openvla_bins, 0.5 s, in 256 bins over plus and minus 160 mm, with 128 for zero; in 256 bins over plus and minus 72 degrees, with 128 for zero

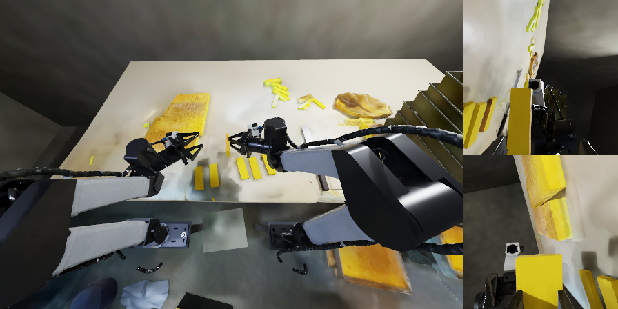R -5 -54 534, -89 -17 43, 22 65 72, 28. L -127 -53 495, 78 -51 37, -8 -66 -75, 58. Camera 571, -1 -46 -89

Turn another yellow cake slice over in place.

126 172 138 149 183 76 56 114 123 127 130 127 124 163
